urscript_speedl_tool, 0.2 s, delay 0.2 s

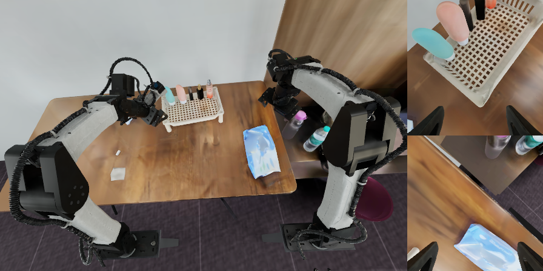R 246 582 447, 11 98 16, 69 4 -72, 94. L -225 550 450, 35 78 51, 73 12 -67, 73. Camera 700, -7 86 51, 100 8 0

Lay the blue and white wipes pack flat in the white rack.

speedl(in_tool([-0.040, 0.046, 0.078, -0.03, -0.01, 0.06]), a=5) # right
rq_move(0) # right
speedl(in_tool([-0.021, 0.192, -0.129, 0.03, 0.14, 0.73]), a=5) # left
rq_move(56) # left
